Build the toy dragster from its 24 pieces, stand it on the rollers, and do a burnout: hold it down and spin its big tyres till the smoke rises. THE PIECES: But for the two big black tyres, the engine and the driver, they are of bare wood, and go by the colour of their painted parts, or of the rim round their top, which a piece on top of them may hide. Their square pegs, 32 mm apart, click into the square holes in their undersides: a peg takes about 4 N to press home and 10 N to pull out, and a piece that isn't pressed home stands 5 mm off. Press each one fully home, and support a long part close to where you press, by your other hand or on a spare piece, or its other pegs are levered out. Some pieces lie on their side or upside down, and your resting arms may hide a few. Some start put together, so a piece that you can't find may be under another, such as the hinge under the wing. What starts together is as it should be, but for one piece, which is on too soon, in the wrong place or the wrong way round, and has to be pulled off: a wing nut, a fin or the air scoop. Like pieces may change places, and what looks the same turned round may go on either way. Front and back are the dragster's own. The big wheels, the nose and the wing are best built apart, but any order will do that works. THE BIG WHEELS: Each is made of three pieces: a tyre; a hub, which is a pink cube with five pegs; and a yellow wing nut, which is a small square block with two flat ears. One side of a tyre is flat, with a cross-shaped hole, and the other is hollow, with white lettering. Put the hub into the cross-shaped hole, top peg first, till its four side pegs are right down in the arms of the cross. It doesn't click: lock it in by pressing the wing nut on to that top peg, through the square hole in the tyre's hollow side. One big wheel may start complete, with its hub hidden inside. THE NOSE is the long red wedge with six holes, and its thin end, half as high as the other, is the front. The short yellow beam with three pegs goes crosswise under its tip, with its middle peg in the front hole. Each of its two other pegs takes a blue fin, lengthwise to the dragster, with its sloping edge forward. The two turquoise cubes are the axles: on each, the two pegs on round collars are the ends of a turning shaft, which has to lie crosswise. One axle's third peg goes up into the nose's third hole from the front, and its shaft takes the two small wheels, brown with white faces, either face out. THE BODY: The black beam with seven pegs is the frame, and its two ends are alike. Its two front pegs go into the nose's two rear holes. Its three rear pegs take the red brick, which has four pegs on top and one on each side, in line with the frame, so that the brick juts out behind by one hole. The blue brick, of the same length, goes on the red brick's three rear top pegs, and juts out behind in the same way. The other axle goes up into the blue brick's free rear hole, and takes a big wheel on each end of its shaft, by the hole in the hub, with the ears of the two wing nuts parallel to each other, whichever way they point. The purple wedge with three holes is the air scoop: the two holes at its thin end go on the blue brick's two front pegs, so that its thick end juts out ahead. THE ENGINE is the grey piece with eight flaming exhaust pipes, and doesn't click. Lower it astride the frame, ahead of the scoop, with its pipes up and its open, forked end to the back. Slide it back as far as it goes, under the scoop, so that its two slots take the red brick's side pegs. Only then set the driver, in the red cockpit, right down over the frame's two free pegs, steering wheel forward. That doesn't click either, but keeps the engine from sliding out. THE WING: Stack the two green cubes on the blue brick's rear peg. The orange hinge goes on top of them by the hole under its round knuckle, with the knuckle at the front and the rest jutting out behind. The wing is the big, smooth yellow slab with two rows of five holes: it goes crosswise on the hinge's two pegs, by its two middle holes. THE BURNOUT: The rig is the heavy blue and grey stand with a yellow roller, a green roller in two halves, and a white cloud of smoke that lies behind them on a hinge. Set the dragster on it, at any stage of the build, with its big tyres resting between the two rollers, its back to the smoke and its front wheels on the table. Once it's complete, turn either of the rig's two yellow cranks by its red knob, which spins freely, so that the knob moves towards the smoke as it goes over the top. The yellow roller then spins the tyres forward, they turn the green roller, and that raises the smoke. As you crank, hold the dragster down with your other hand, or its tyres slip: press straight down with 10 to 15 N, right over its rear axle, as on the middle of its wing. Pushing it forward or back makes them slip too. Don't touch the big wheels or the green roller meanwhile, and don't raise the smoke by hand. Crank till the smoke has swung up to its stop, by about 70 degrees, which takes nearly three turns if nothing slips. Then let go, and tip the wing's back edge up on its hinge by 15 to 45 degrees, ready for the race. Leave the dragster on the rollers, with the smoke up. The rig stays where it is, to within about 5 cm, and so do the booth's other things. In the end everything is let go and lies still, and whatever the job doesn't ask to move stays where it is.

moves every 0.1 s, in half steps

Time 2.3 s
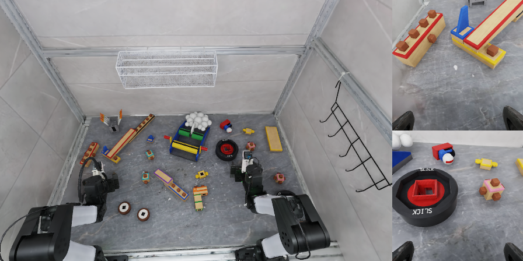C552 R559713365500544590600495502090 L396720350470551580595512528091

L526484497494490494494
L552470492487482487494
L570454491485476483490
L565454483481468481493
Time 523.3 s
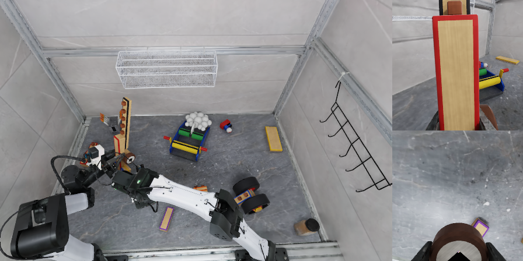C552 R460699317495597523592496539051 L426680358567496574574496433031

R561422533502520504490
R572424541502522504490
R573430557506526508490
R569438563507526514490
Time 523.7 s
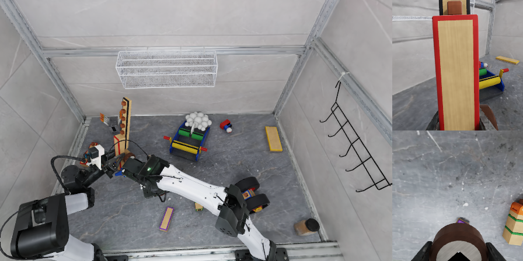C552 R470694325498597523596495529051 L426680358567496574574496433031

R559450559509524514490
R557458559509524514490
R557462559509522514490
R564464557507522512490
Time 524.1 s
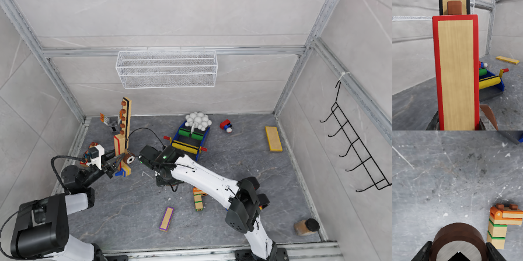C552 R481693335500597524598496517051 L426680358567496574574496433031

R565460559508522510490
R563460559508520510490
R564462555508518508490
R568466553506516508490
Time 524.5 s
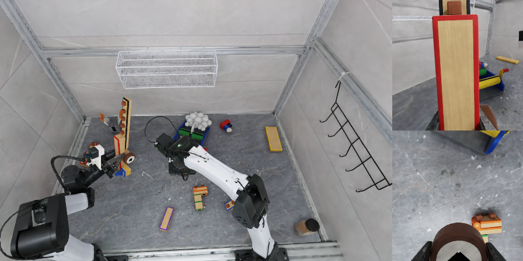C552 R492692345502597525600497504051 L426680358567496574574496433031

R568464553506514508490
R566464553506514508490
R562466553506514508490 L508508494498496506490
R558468553506516508490 L517518487497492512490
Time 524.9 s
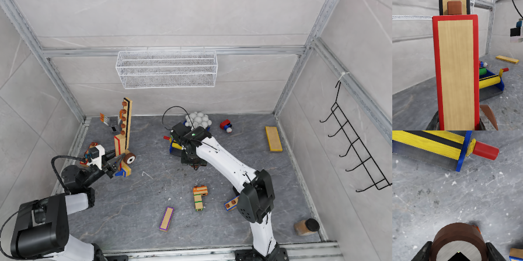C552 R504692355506597524600496493051 L427681358567497574574496433031

R558470555506516508490 L523524481497488518490
R560472551504516508490 L523516475505488524490
R562472549502518506490 L519512477511488531490
R562474547500518506490 L519512477514490535490
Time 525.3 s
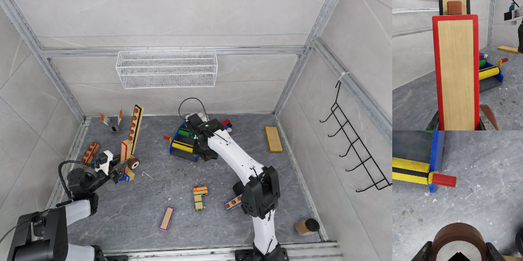C552 R514692362508597524599496483051 L432684354565503576576503435031

R562478547498518504490 L521514477514492537490
R564488545496518504490 L521514475516492537490
R562490543496518504490 L519514475516492535490
R562492545496518504490 L519514475516492535490
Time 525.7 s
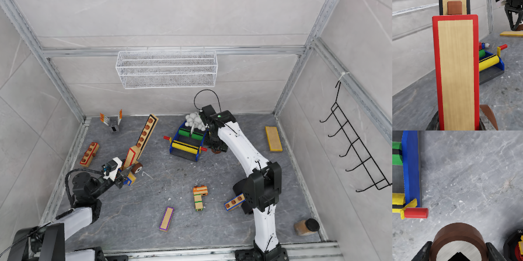C552 R528691372511597522595496470051 L437686349562509578575523437031

R558492549498518504490 L519512477516490537490
R558496551500518504490 L519508477518490537490
R548510546502516504490 L521508473520490541490
R538522542504514504490 L523512471522488545490
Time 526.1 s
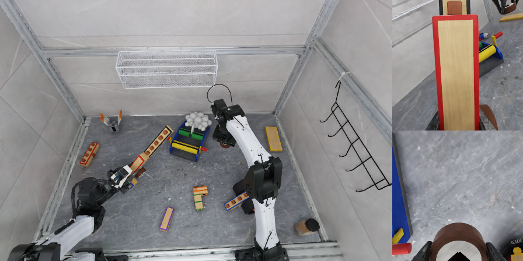C552 R538694380514597519591495459051 L443688344560514579569541441031

R530528545506512506490 L525514469524488549490
R526534551510512506490 L523514469524486549490
R532548551508514506490 L513514477522484545490
R536560548506516506490 L507510482520484541490
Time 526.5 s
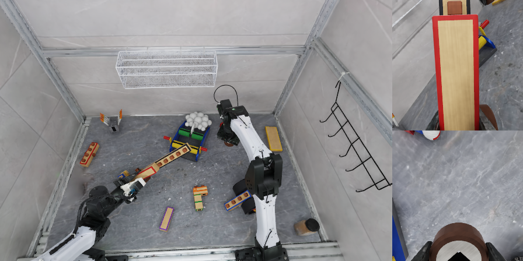C552 R544700386515597520588497453051 L450691337556519581557562446031

R538564548506518506490 L503508488520482537490
R522542537506514506490 L496500496517484527490
R487522515508498510490 L502498490519486529490
R456504496507482516490 L509496482522486535490
